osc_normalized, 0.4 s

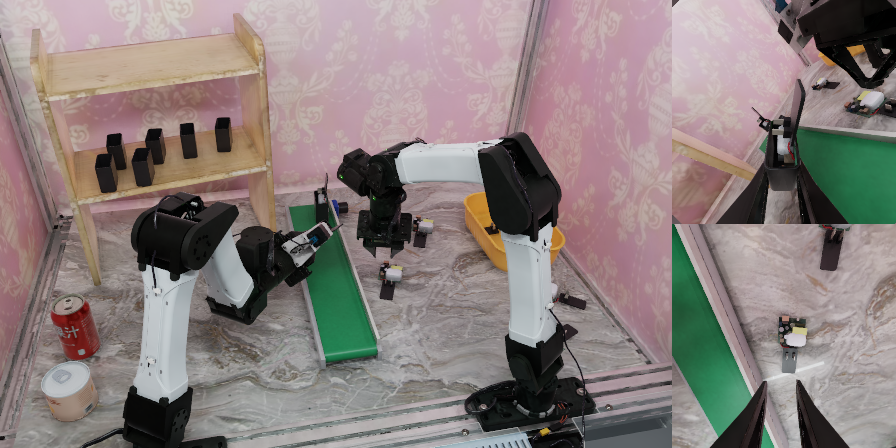R 339 -131 98, 26 -9 -96, -31 -95 0, 31. L 382 13 114, 74 -66 -10, -54 -50 -68, 28. Camera -587 152 852, 80 -16 -58, -20 -98 0

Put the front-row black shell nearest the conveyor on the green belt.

[0.014, -0.058, -0.090, -0.009, -0.008, -0.029, 0.35, 0.140, -0.029, -0.015, -0.278, 0.177, 0.319, 0.55]
